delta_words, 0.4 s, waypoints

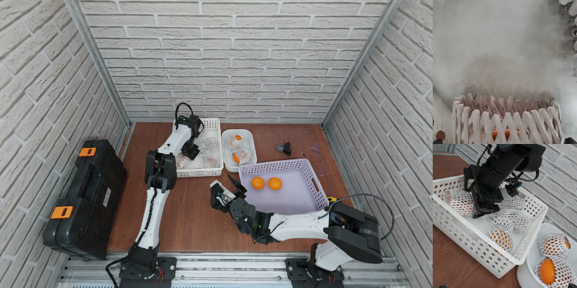R 22 721 382, -42 18 89, 77 -46 45, 80. L -162 860 627, -25 96 11, 86 27 -43, 85. Camera 897, 0 78 63, 100 0 0

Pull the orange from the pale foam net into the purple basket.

R right 0 tipaway 0 open 1 L left 3 down 3 away 1 tipaway 0 open 1
